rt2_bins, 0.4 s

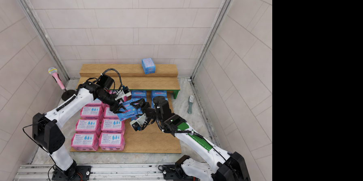R 272 -53 232, 46 78 -41, -28 -31 -91, 92. L 291 5 219, -10 -73 -68, 92 18 -34, 57. Camera -105 -59 860, 64 0 -77, -1 -100 -1

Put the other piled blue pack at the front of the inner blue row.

0 117 93 145 136 129 121 1 122 128 128 141 118 123 211
